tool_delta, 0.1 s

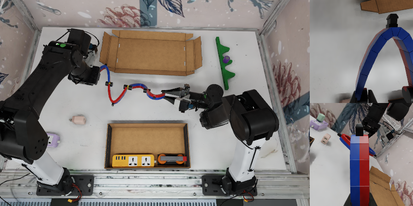R 52 725 337, -98 -2 18, 15 -63 76, 18. L -225 719 388, 6 98 19, 98 -2 -19, 13. Camera 847, 2 92 38, 100 -2 0

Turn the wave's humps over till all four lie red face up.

R492494502501498535482 L498505499504501500487
